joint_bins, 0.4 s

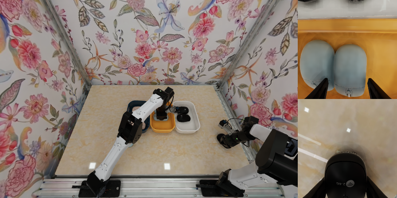R joints -33 92 46 -37 -12 -57, 246 -424 21, 21 11 -97, 42 -91 -1, 59. L joints -39 152 145 -75 0 52, 421 -31 44, 12 -9 -99, -99 0 -12, 64. Camera -53 62 793, 64 -1 -77, 0 -100 0

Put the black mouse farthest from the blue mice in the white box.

129 111 149 95 128 129 51 130 108 137 112 128 120 177
